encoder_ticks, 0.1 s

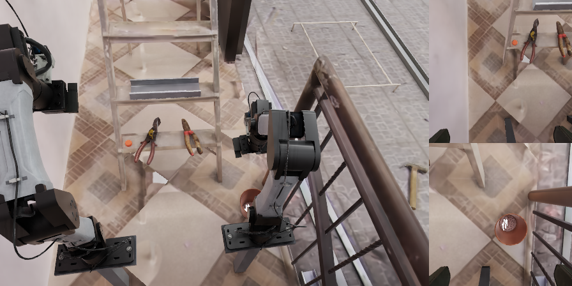R joints -8 94 42 -22 0 -10, 299 -274 424, 27 -5 -96, 3 -100 6, 92. L joints 12 77 99 -85 7 11, 273 270 741, 48 -2 -88, -1 -100 1, 92. Camera -255 4 1310, 55 -14 -82, -14 -99 7
1955,3115,2524,1797,2052,1930,92,2189,2922,3178,1085,2126,2179,92

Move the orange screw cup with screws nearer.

1972,3294,2443,2020,2093,1955,92,2189,2922,3178,1085,2126,2179,92
